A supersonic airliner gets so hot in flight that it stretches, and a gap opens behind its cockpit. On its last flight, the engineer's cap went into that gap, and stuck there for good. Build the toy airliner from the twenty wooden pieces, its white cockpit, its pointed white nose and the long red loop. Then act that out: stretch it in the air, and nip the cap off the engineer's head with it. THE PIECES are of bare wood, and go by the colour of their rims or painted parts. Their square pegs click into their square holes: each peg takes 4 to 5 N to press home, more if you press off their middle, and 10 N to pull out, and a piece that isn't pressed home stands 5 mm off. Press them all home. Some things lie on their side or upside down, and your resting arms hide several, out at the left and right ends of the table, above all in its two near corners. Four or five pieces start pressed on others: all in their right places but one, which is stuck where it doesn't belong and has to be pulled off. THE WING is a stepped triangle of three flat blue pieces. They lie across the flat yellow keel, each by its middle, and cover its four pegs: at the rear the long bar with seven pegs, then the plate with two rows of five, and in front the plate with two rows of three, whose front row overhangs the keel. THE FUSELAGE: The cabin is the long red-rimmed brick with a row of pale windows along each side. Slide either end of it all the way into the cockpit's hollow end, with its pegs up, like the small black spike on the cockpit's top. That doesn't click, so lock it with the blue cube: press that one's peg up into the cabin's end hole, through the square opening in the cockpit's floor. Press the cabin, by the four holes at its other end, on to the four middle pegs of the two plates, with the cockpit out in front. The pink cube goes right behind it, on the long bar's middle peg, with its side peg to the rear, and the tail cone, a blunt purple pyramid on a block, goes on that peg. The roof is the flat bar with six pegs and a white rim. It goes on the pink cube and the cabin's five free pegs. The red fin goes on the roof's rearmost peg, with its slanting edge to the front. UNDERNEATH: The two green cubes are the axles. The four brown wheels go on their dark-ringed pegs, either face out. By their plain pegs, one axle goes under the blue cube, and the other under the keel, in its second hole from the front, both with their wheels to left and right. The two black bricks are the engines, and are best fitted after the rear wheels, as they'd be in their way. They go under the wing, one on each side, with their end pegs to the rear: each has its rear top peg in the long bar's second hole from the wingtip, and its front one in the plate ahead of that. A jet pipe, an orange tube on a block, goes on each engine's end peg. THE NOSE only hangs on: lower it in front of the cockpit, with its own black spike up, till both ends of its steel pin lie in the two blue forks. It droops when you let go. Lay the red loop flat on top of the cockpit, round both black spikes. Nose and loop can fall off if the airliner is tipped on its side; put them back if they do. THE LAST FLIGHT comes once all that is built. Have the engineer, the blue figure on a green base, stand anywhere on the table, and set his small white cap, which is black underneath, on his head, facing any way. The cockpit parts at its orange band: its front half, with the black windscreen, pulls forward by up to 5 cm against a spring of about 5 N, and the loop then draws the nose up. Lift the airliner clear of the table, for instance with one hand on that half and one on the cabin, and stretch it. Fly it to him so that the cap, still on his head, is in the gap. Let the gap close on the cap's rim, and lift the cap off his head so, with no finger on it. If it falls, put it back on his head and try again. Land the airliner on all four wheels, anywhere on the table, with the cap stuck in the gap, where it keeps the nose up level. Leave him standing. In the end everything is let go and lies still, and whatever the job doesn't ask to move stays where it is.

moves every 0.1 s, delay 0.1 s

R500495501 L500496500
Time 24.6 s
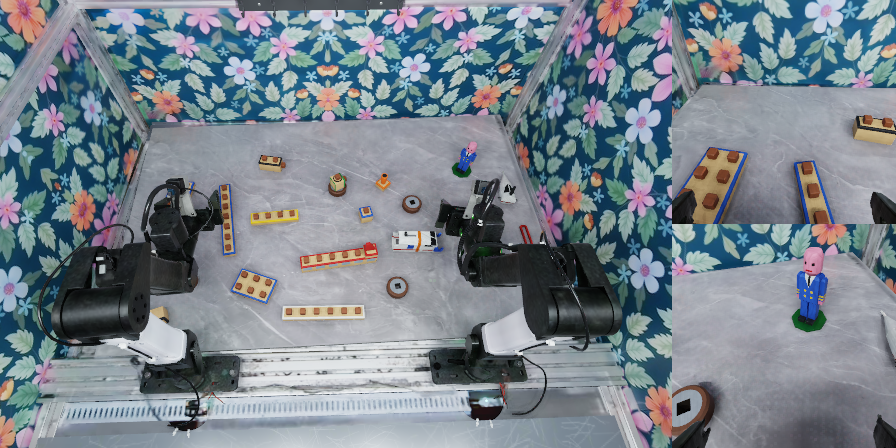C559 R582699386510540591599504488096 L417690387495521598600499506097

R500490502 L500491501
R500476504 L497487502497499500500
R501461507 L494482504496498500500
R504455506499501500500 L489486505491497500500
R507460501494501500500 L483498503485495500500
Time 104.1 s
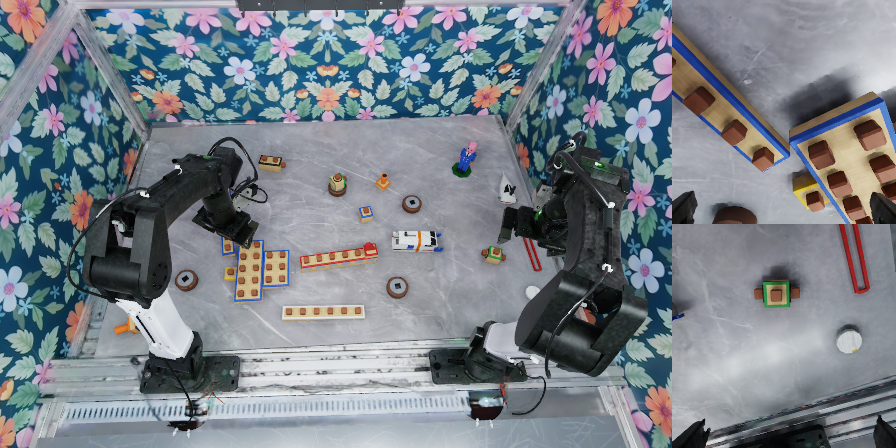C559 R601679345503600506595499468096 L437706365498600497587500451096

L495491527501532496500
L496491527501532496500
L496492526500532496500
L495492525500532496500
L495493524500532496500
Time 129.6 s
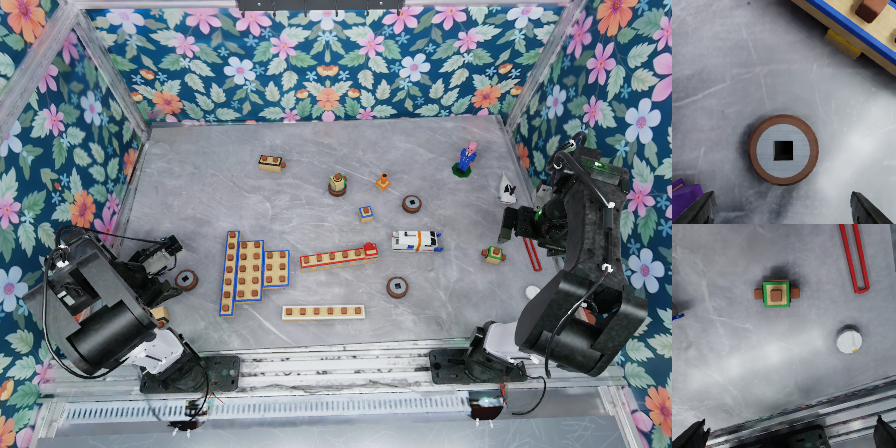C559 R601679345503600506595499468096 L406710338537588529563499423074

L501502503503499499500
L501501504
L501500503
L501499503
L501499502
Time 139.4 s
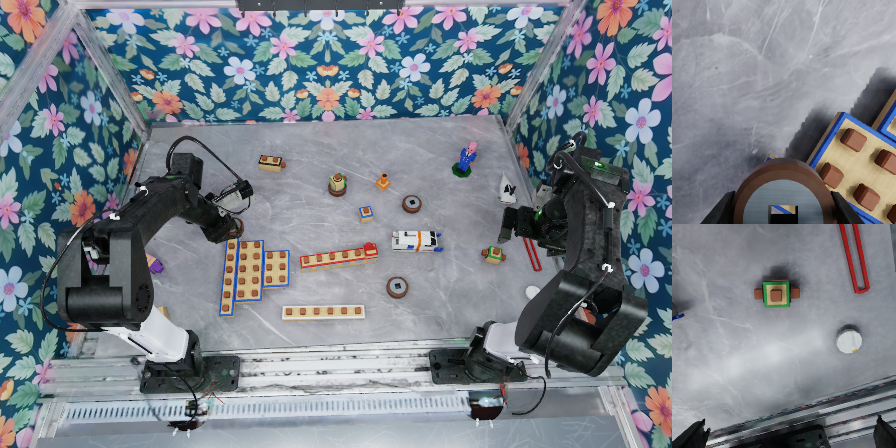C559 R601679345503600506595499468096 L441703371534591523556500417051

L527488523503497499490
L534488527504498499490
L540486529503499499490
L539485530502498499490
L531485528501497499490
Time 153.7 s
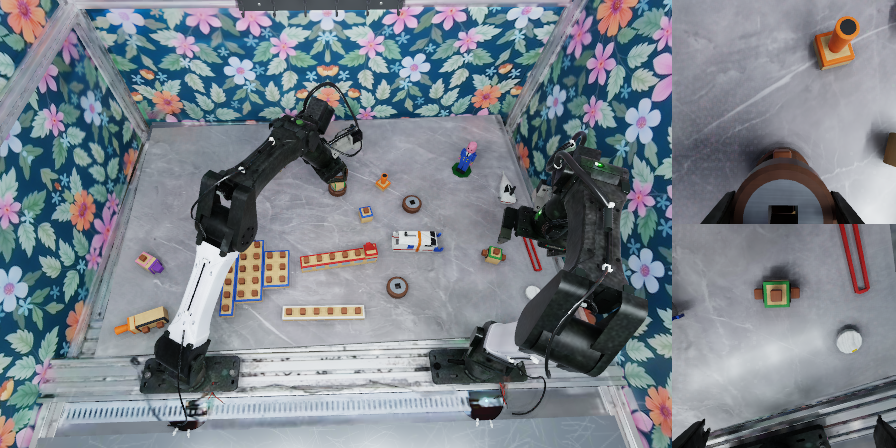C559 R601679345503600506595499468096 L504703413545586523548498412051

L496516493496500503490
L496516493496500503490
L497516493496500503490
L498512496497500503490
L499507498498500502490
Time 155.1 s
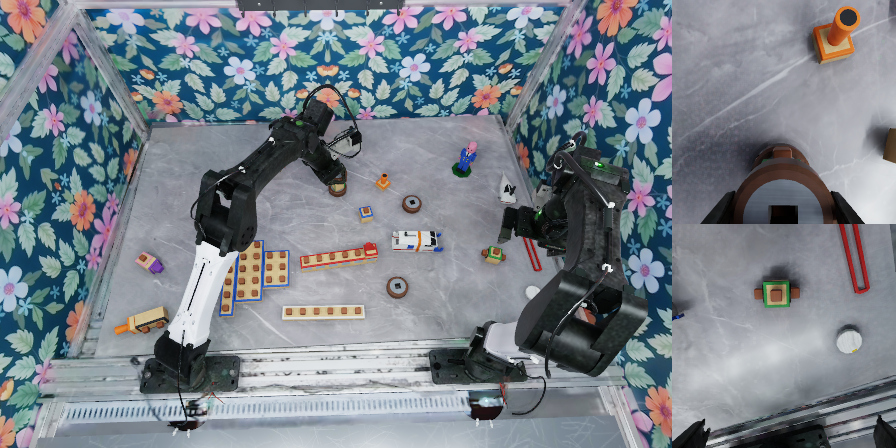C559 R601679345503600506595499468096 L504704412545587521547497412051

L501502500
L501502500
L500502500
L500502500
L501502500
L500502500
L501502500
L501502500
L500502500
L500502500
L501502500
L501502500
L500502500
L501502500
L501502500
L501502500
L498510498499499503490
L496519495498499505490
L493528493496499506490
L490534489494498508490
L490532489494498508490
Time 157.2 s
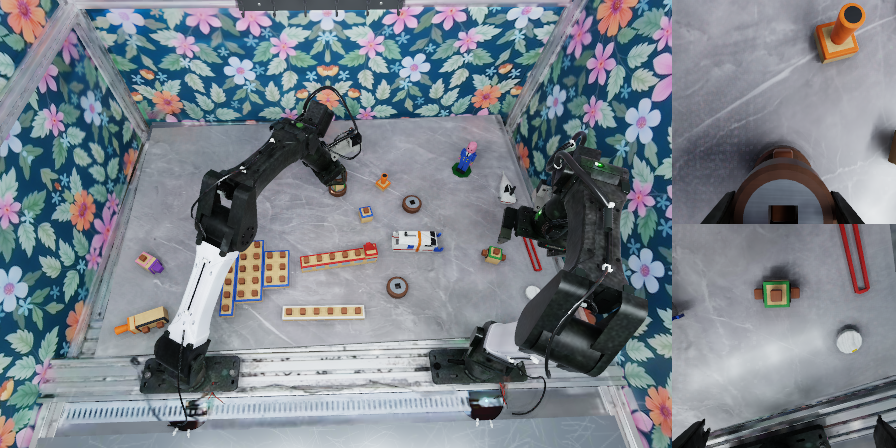C559 R601679345503600506595499468096 L504706413545587522547497412051

L488536487492498509490
L486540486491498510490
L485544484490498510490
L485544484490498510490
L484547482489498511490
L484549481488498512490
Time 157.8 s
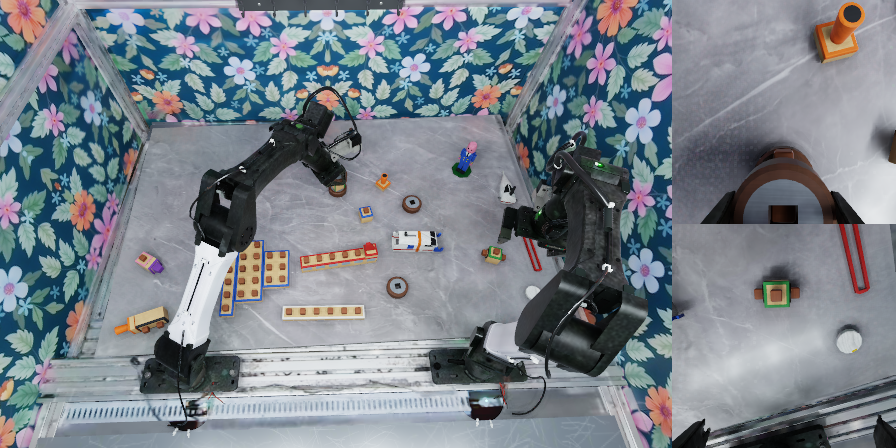C559 R601679345503600506595499468096 L504706413545586522547498412051

L483552480487498512490
L482554479486498513490
L481556478486498513490
L481556478486498513490
L481556478486498513490
L482556478486498513490
L482557478486498513490
L482556478486498513490
L482556478486498513490
L481556478486498513490
L481556478486498513490
L482556478486498513490
L485550481488498512490
L487543484490498510490
L489536488492498509490
L491529491494498507490
L492523493495498506490
L494516496497498505490
L497509498499499503490
L499502501501499502490
L498502500500499501522
L497503500499499501522
L497503500499500501519
L499502499
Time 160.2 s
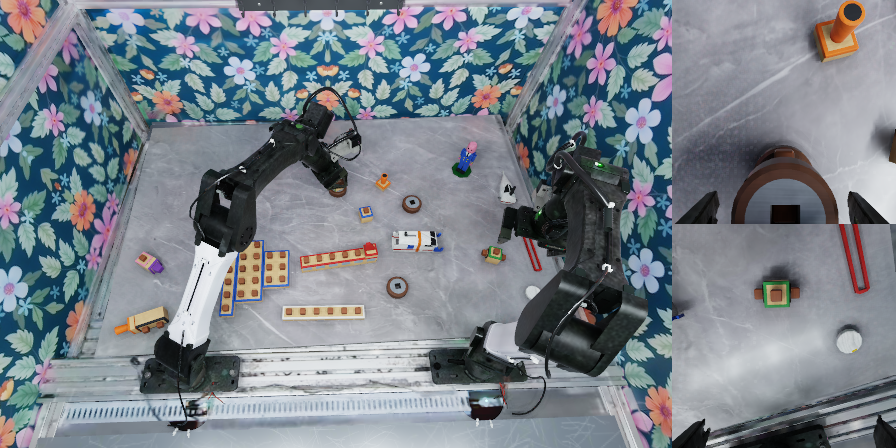C559 R601679345503600506595499468096 L504706412545586522547497412072

L500502499
hold
hold
L497491500501500500500
L492481499502500500500
L492473500504500498500
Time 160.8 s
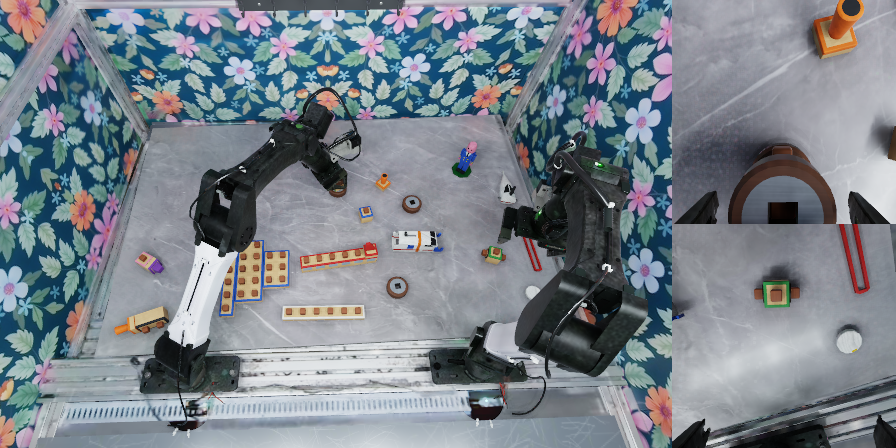C559 R601679345503600506595499468096 L503706412545587521547497412072

L491464502505500495500
L491459504507498491500
L492453506509496486500
L495458507512495481500
L499463510515495477500
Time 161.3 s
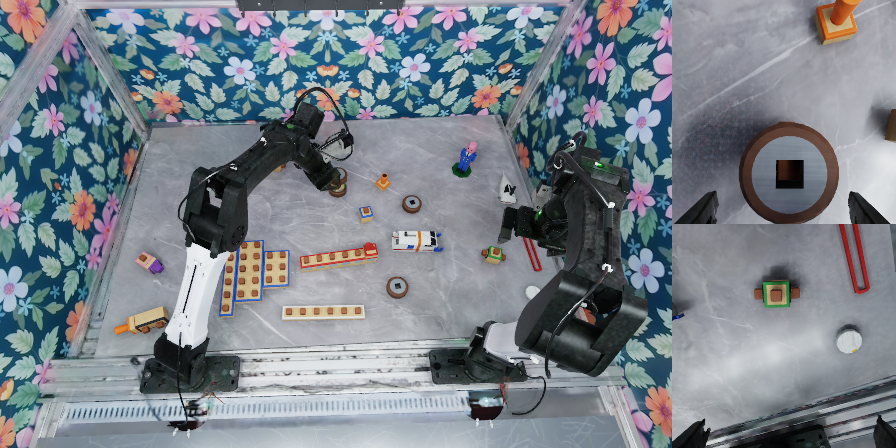C559 R601679345503600506595499468096 L498704410547585522548495413072

L501468510517495474500
L502468510520496472500
L502465510522497471500
L503460511524499470500
L505464514523500472500
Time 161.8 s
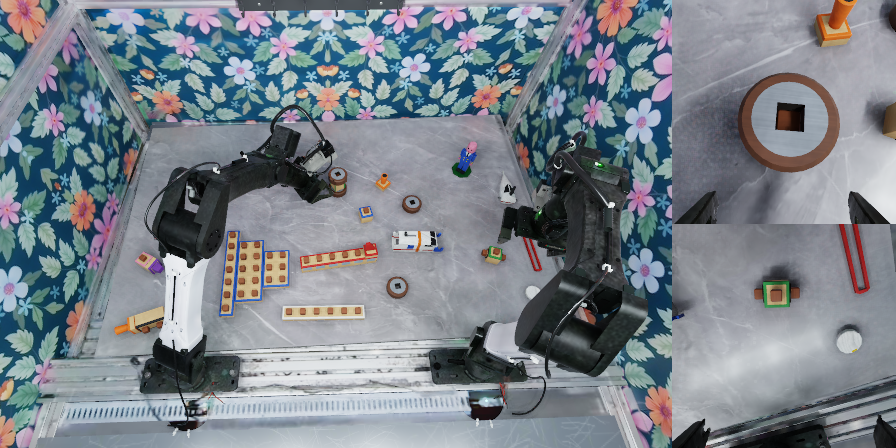C559 R601679345503600506595499468096 L494709407563571532553492415072

L506470514520501475500
L506474513518501479500
L506477511514501483500
L503482506514502483500
L500486501515503481500
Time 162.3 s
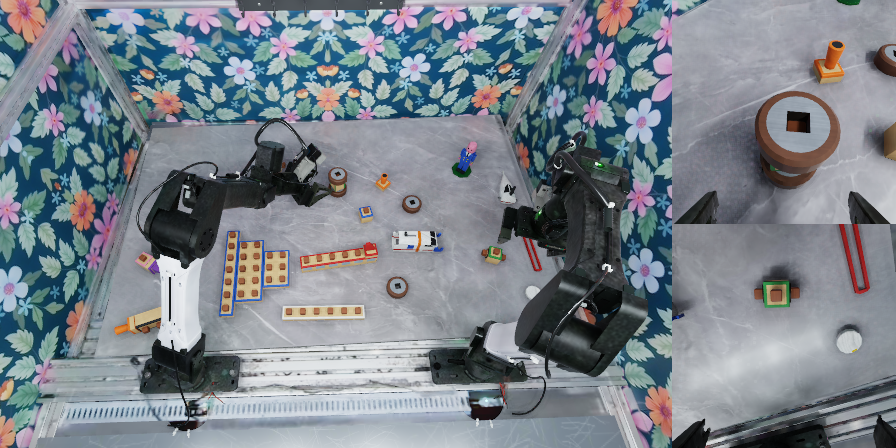C559 R601679345503600506595499468096 L494707409576549542552494415072

L502488498514504483500
L506484500515504485500
L511478504514503489500
L512477505512502491500
L509482504508501494500
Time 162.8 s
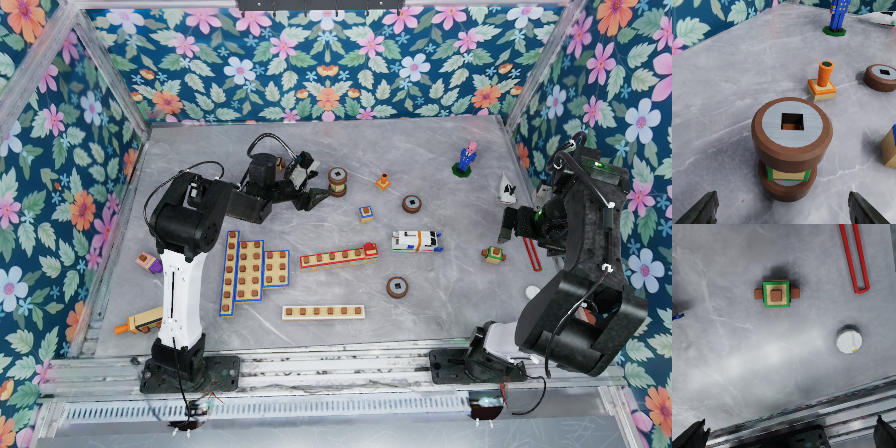C559 R601679345503600506595499468096 L494707408583533545549497413072

L507488503505501495500
L508491502503501496500
L508491502503501497500
L508490502503501497500
L507488503503501497500
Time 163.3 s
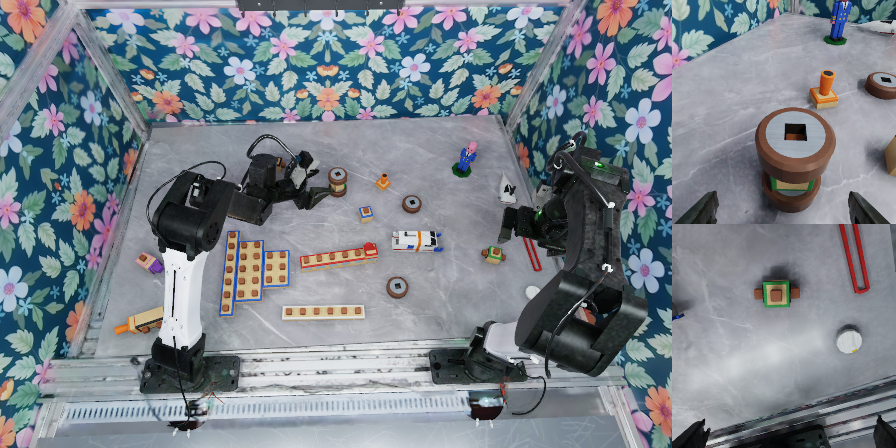C559 R601679345503600506595499468096 L495707409583530546549498413072

L506488503503501497500
L506488503503501497500
L506489502503501497500
L506489502503501497500
L506489502503501497500
L506489502503501497500
L506489502503501497500
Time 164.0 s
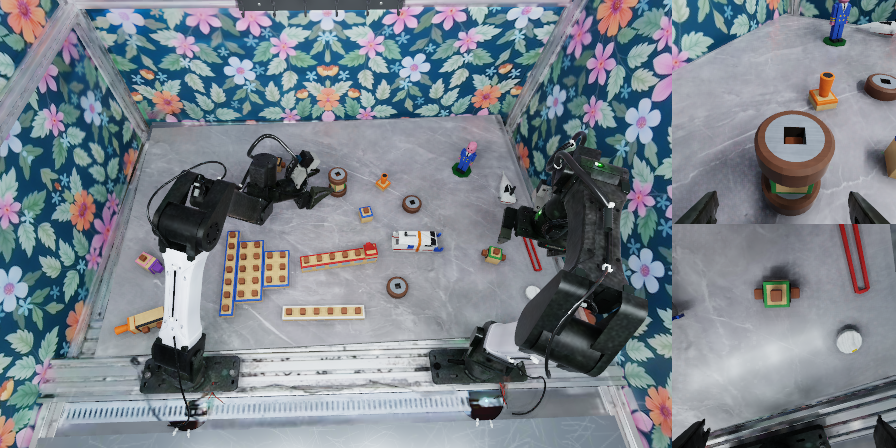C559 R601679345503600506595499468096 L495706409583530546549499413072

L505490502503501497500
L504493501
L502496501
L501499500
hold
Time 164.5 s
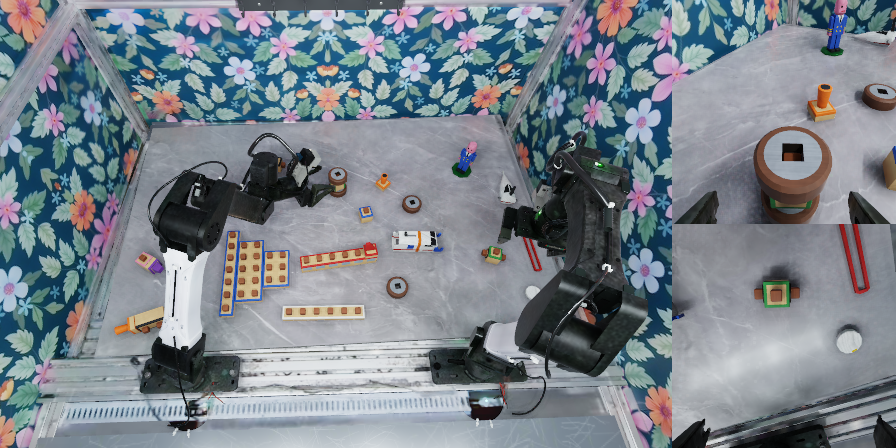C559 R601679345503600506595499468096 L496704410585527546548499412072

L503491496503501500500
L505483491506502500500
L508492495503501500500
L509501500500499500500
L508506505498498501500
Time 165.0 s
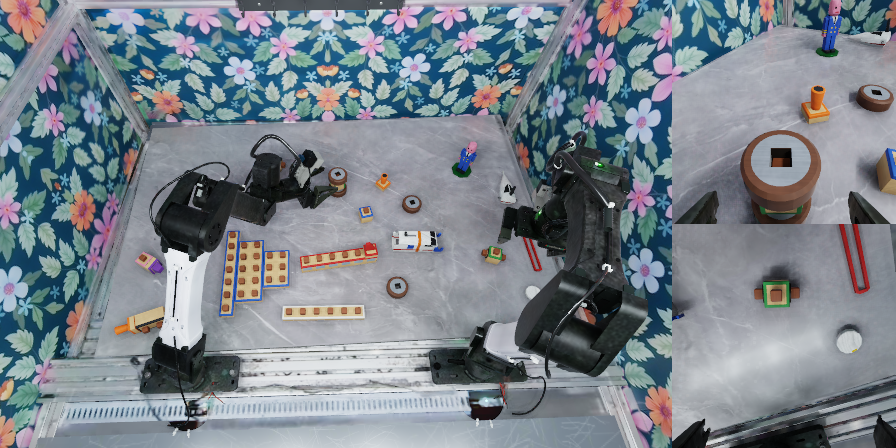C559 R601679345503600506595499468096 L498704408585526545547500411072

L505506508498497501500
L505508509498497501500
L506509507498497501500
L506508506498497501500
L505504505500498501500
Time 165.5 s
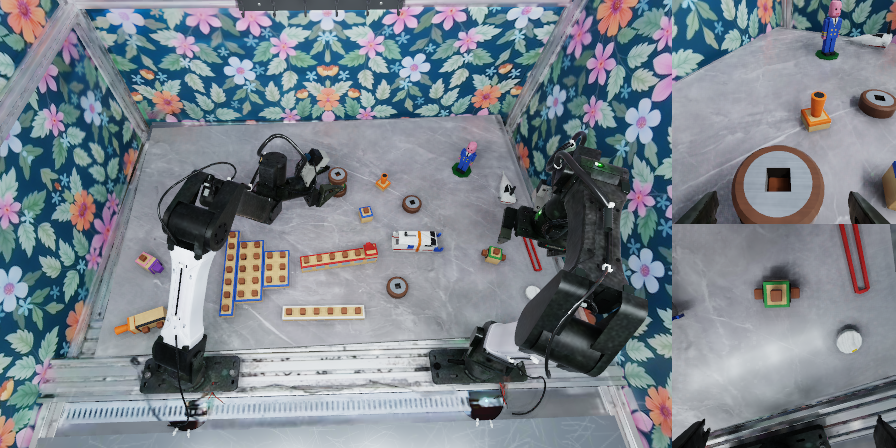C559 R601679345503600506595499468096 L502705410586526545546499411072

L503499506
L502498507
L503500507
L503505505
L503508504499498502500
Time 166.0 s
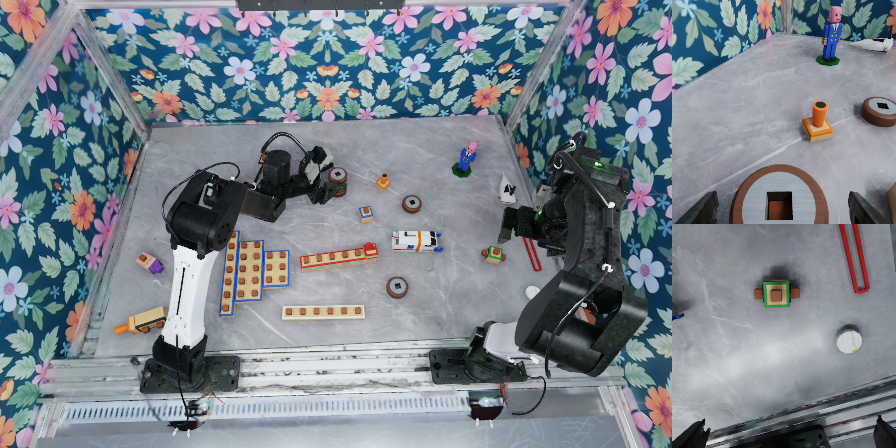C559 R601679345503600506595499468096 L504703412586524545546501411072

L501508503498498502500
L499507503499498502500
L499505503499498502500
L499505503499498502500
L498505503499498502500
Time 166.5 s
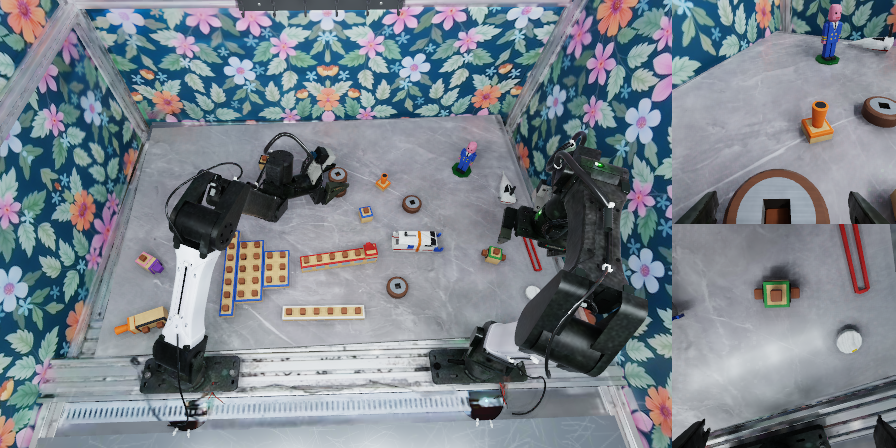C559 R601679345503600506595499468096 L506704412586524545546501411072

L498505502499498502500
L498505502499498502500
L498505502499498502500
L498505502499497502500
L498506502499497502500
L498506502499498502500
L498505501499498502500
L498505501498498502500
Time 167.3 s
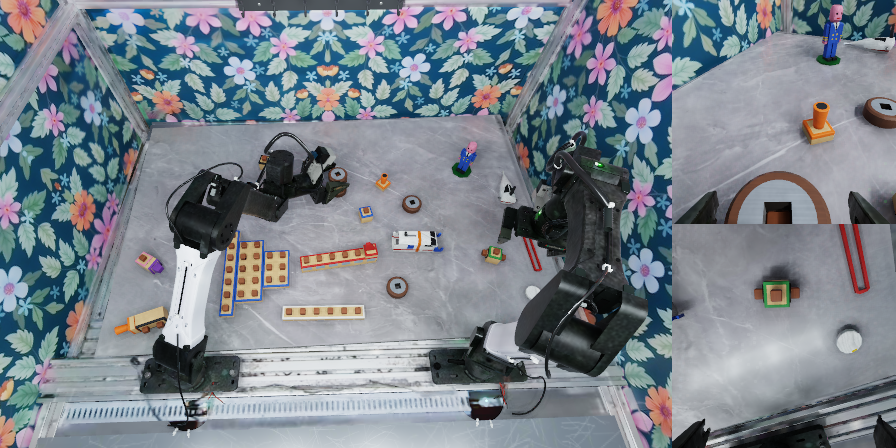C559 R601679345503600506595499468096 L506704413586524545546501411072

L498505502499498502500
L498505502499498502500
L498505502499498502500
L498505502499498502500
L498505502499498502500
L498504501
L499503501
L499502500
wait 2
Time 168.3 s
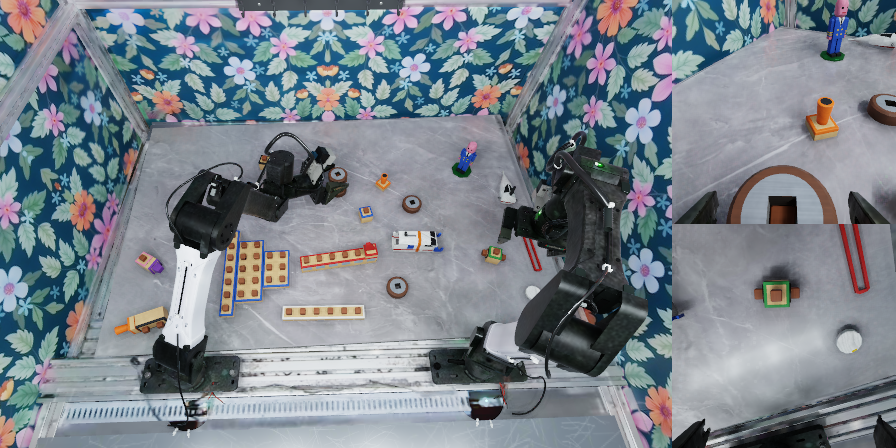C559 R601679345503600506595499468096 L505705413585526546548500412072

hold
L500501500500500500460
L500501500500500500460
L500501500500500500460
L500501500500500500460
L500501499500500500460
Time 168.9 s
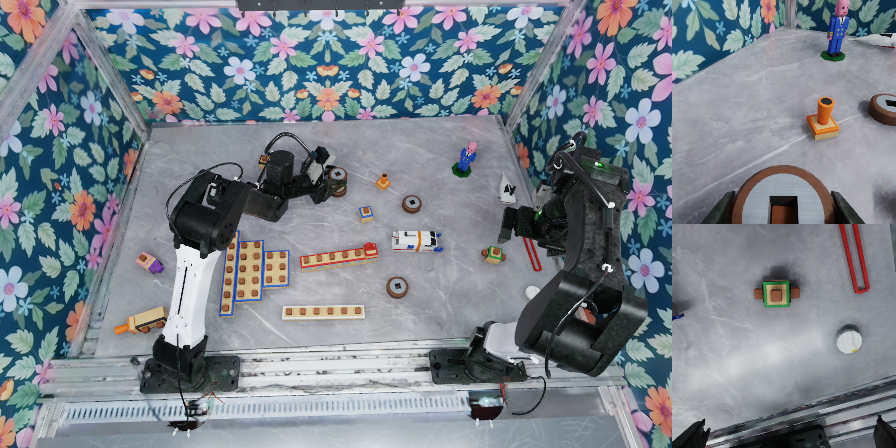C559 R601679345503600506595499468096 L505705413585526546548500412052

L500501500500500500460
L500501500
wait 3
L500492500
L500483500501500500490
L500471501
L500459503502500499490
L492451506503497502490
L484442511506494504490
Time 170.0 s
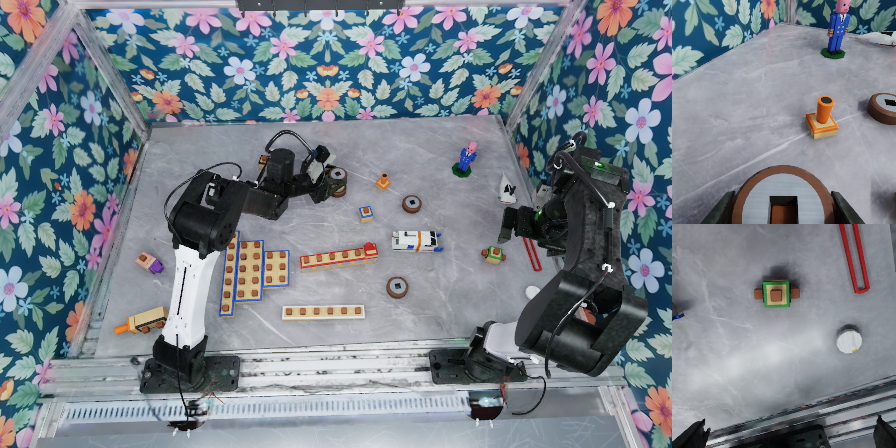C559 R601679345503600506595499468096 L505705413584529546548498412052

L471450511505491509490
L462463508504490513490
L451479507501488517490
L445492505499487520490
L456498501499490516490
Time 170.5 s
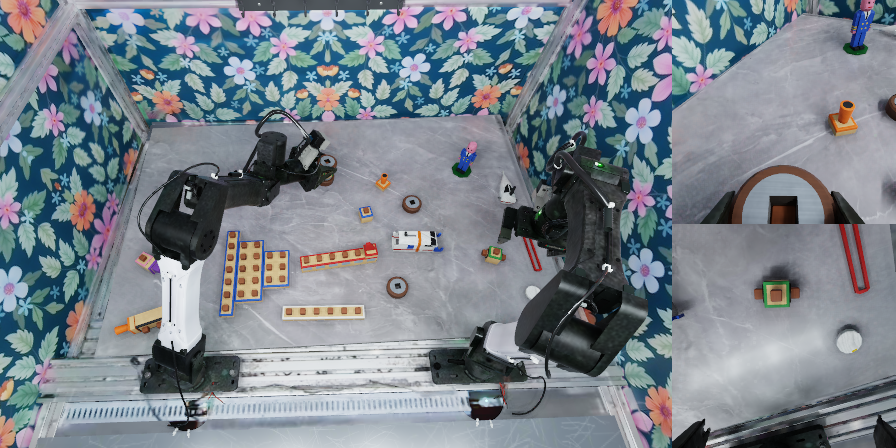C559 R601679345503600506595499468096 L496695416575539554556507417052

L457499495498492517490
L455498492498492518490
L459492492499493516490
L455488491500493516490
L453489489499494518490
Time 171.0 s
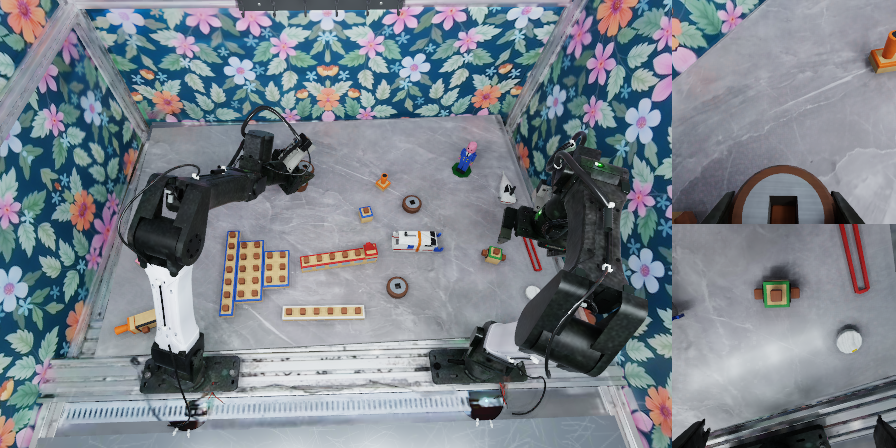C559 R601679345503600506595499468096 L481700414559558557562514423052

L458491487498495516490
L456492484497496517490
L454493480496496518490
L457493480497497516490
L454489482497497517490
